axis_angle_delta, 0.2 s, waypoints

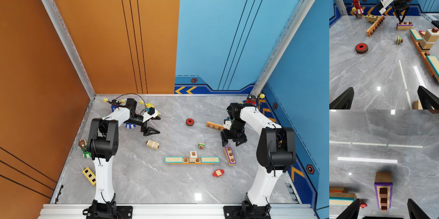R 316 -292 67, -19 0 -98, 5 -100 -1, 71. L 416 97 105, -3 -92 -38, -100 3 2, 93. Camera -122 63 883, 64 0 -77, 0 -100 0

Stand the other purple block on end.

right position: -1.8 -0.1 0.7; rotation: -0.23 0.96 0.14 4.8; gripper: 7.1
left position: 0.0 0.0 0.0; rotation: 0.48 0.79 0.38 0.1; gripper: 9.3
